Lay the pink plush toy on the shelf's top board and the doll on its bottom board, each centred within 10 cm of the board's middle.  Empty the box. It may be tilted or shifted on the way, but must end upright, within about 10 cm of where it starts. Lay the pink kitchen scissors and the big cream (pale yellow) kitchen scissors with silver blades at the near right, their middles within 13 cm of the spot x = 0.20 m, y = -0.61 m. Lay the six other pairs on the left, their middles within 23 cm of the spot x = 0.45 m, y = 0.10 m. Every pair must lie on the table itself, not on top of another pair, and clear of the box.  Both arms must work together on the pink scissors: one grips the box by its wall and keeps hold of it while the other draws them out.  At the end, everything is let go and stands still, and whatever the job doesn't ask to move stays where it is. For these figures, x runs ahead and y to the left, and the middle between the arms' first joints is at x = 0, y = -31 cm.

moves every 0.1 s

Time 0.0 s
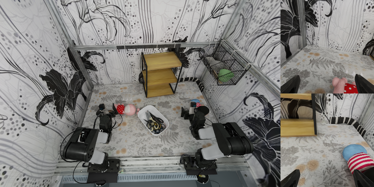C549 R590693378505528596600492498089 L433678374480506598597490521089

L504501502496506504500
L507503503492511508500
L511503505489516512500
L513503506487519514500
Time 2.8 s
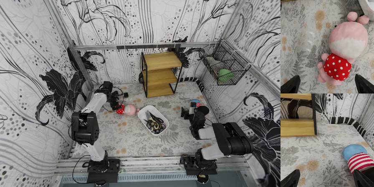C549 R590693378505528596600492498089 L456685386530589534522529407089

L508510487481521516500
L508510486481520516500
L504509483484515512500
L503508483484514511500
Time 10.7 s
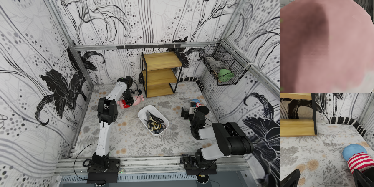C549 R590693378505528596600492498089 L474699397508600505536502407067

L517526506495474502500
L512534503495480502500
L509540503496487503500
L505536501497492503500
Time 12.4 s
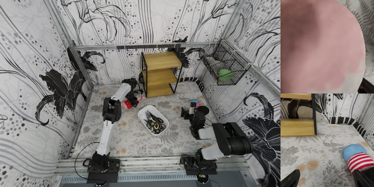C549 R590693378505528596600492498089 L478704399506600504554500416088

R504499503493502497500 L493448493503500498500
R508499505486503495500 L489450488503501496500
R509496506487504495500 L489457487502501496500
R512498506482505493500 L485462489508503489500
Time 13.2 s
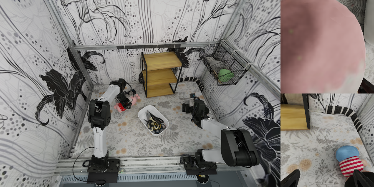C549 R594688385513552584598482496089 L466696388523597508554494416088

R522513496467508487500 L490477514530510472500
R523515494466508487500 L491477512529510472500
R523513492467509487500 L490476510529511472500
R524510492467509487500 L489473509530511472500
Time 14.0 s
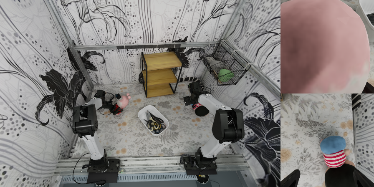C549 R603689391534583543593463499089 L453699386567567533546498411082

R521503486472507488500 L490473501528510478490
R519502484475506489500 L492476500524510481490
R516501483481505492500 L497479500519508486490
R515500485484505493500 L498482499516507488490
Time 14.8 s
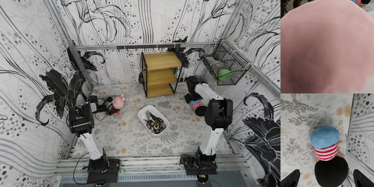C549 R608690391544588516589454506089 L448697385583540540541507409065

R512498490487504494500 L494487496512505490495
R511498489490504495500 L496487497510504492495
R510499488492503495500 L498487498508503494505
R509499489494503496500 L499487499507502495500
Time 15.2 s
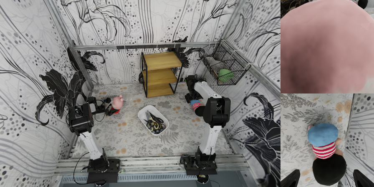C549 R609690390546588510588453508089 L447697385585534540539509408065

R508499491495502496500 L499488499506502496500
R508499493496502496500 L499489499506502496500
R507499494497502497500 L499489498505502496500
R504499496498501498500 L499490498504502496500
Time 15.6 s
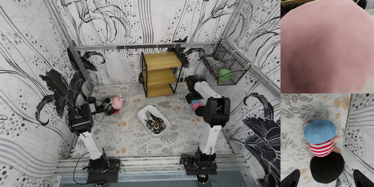C549 R611689389548587507587451508089 L446695384586532540538511408065

R502499498 L499492499503501497500
L500495500
L500497500
hold
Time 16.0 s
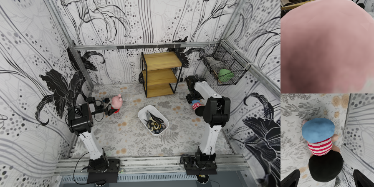C549 R611689388549587506587451508089 L446694384587528540538512408065

hold
hold
L504500503495497507500
L508501505490494513500
L512501507486491519500
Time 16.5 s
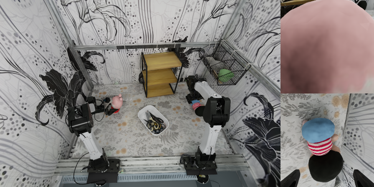C549 R611689388549587506587451508089 L446694385586532540539510409065

L514500508483490523500
L513503508481488524500
L508507509480486525500
L506507511480485526500
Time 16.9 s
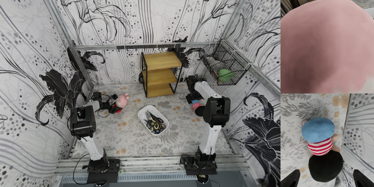C549 R611689388549587506587451508089 L453694386575554538542505410065

L506504511481485526500
L509504512482485526500
L512505512482485526500
L516509513482484527500
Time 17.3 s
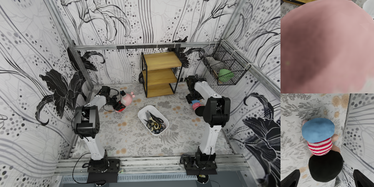C549 R611689388549587506587451508089 L461694390555577533549502413065

L519515515481484527500
L521523514480483527500
L522525513480483527500
L511519507485485522500
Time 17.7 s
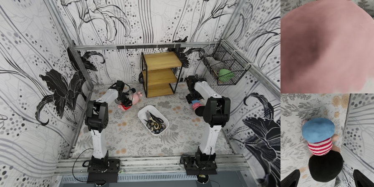C549 R611689388549587506587451508089 L474699396535591523556500417065

L510518507486486522500
L511518506486486524500
L506524508486488525500
L501532499486492526500
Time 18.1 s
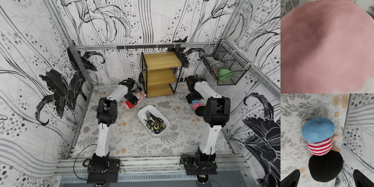C549 R611689388549587506587451508089 L481704401517597515562501422065

L491526490488494521500
L485515490492495516500
L485504492496495512500
L487503495498496510500
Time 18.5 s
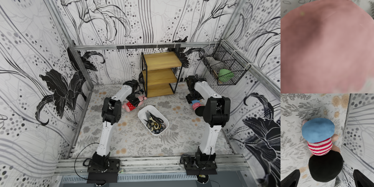C549 R611689388549587506587451508089 L481708398508599508564501423065

L490503498499497508525
L492503501501498507525
L493502502501498506515
L495502502501499504500
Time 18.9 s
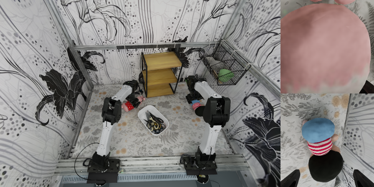C549 R611689388549587506587451508089 L479708398503600508566504425088

L496502501
L498502500
L500500500505500494500
L501498499509500486500
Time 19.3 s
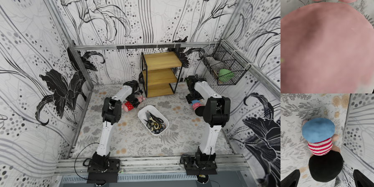C549 R611689388549587506587451508089 L478711397501600509566506425088

L503493499514501480500
L507479507519501474500
L509469515521502475500
L510463518521503477500
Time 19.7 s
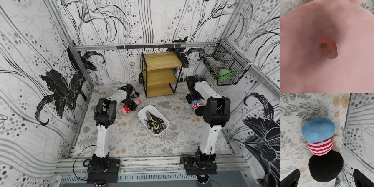C549 R611689388549587506587451508089 L475712394517597516569500428088

L508455514521503478500
L504450508520504478500
L499443504521504477500
L497439504522504477500
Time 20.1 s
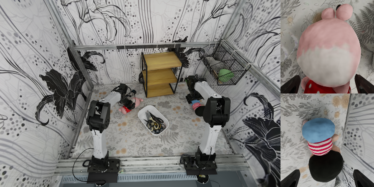C549 R611689388549587506587451508089 L473703394533590528570496429088

L501452504518504482500
L507465506514505488500
L511478506510506492500
L509485503507505494500
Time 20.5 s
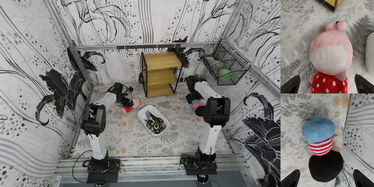C549 R611689388549587506587451508089 L472696395541584535570496429088

L508486501506505495500
L507486501506504496500
L506487501505504496500
L504487502505503497500
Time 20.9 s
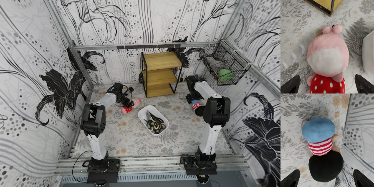C549 R611689388549587506587451508089 L474694395545582536567495426088

L502491502503502498500
L500496501
hold
L498502500
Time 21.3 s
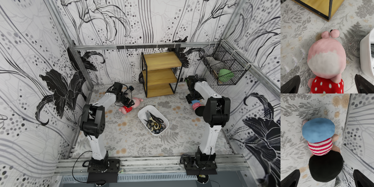C549 R611689388549587506587451508089 L475692395547580537566496425088

L498502500
L498501500
L498502500
L499501499
L499502499
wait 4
L488500491505502496495
L476499482511506491495
L479497484511506492490
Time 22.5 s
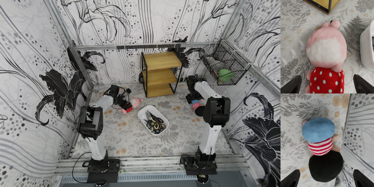C549 R611689388549587506587451508089 L468695390550579537566493425082

L480487489517509489490
L483483491522512487490
L491487489518512489490
L484488490520512488490
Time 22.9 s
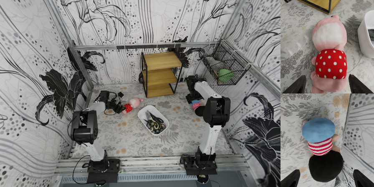C549 R611689388549587506587451508089 L459695385559568543562495422067

L483488491523514486490
L490490491519512489493
L486491492519512489500
L489491494519513490500
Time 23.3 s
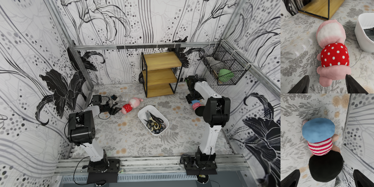C549 R611689388549587506587451508089 L452693383569554548556501417058

L490496491517513489500
L492502492512510491500
L497505491510509492500
L499503492509509492500
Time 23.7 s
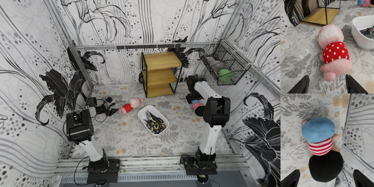C549 R611689388549587506587451508089 L447693382576543549551507414058

L496504492508508493500
L495504493507507493500
L497503494506506494500
L498502494505506493500
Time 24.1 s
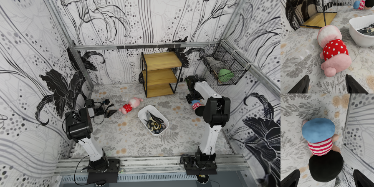C549 R611689388549587506587451508089 L444695380580536548548510413058

L498501495505506493500
L497502495504506493500
L499500497503505495500
L501499497502504496500
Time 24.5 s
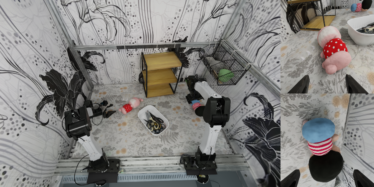C549 R611689388549587506587451508089 L442695380582532547546513412058

L504499497501503496500
L504500498500502496500
L503500498500502496500
L503501498499502496500
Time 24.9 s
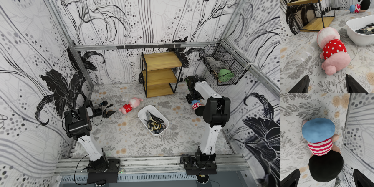C549 R611689388549587506587451508089 L442695379583531547545513412058

L503502498499501496500
L502501499
hold
hold
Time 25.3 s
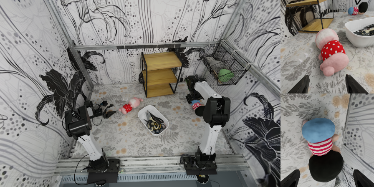C549 R611689388549587506587451508089 L443695379584529545544511411058

hold
hold
hold
L500502499
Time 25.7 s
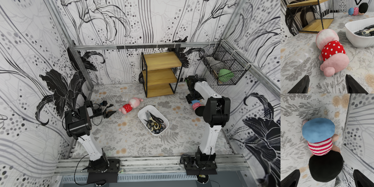C549 R611689388549587506587451508089 L443695379584529546544511411058

hold
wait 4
R503515500500494500500 L506513504500498501500
R505530500500487500500 L513525508500497501500
R506531502501485500500 L514528510500496501500
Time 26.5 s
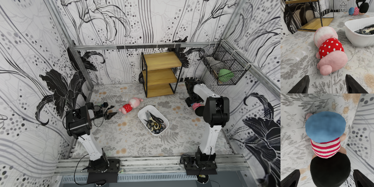C549 R612699384548587501586452518089 L445700378584528546546508411058

R510523512507486501500 L514524517501497502500
R512514524512487502500 L512518523504496504500
R514513525513491501500 L511513523505497504500
R515512525511494501500 L511512520504497504500
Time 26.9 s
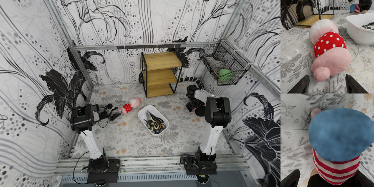C549 R616709384547588507584453527089 L450707380584528546546507412058

R511507523510496501500 L508506518504497504500
R509506520508498501500 L506503516503497504500
R505506514505498501500 L503501512503497503500
R502505509504499501500 L501501509502497503500
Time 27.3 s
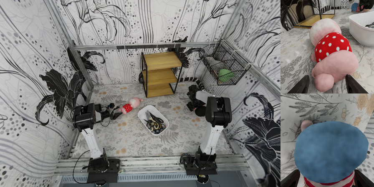C549 R618711388547588513584452526089 L453708383584528547547509412058

R501502507503499500500 L500501507502497503500
R501500506503500500500 L500502506501498503500
R501498507503500500500 L500502506501498503500
R501499506 L500502506501498503500
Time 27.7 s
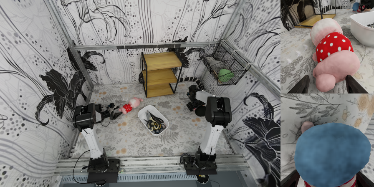C549 R618712388546587514584452526089 L452708384583528548548509413058

R501499505502500500495 L500501505501499502495
R501499504502500500495 L500501504501499502495
R501499502501500501490 L499500503500499501490
R501499501501500501490 L499499503501500501490
